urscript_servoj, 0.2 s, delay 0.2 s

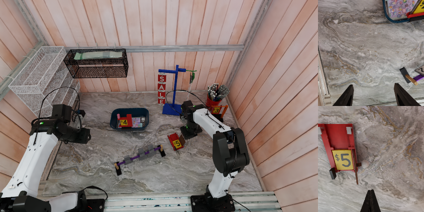R joints 14 101 75 -63 2 -6, 316 -235 90, 2 -4 -100, 33 -94 4, 0. L joints 3 71 70 -67 4 10, 269 305 207, 36 -5 -93, -14 -99 0, 60. Camera -114 -51 893, 64 -2 -77, -3 -100 0
servoj([0.2392, 1.7708, 1.3123, -1.0933, 0.0389, -0.0990]) # right
rq_move(255) # right
servoj([0.0458, 1.2376, 1.2159, -1.1746, 0.0718, 0.1719]) # left
rq_move(86) # left

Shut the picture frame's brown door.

servoj([0.2398, 1.7981, 1.2959, -1.0596, 0.0085, -0.1070]) # right
rq_move(87) # left
